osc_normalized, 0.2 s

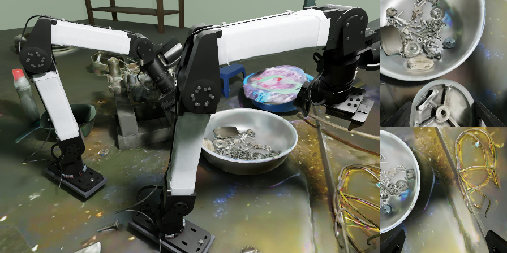R 295 -447 289, 48 -8 -87, -17 -98 -1, 95. L 281 -53 207, 22 -50 -84, -88 -47 5, 73. Camera -295 -432 565, 73 45 -52, 53 -85 0

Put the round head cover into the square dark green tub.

[0.000, 0.000, 0.000, 0.000, 0.000, 0.000, -1.00, -0.050, 0.155, 0.020, 0.012, 0.014, 0.158, -0.42]
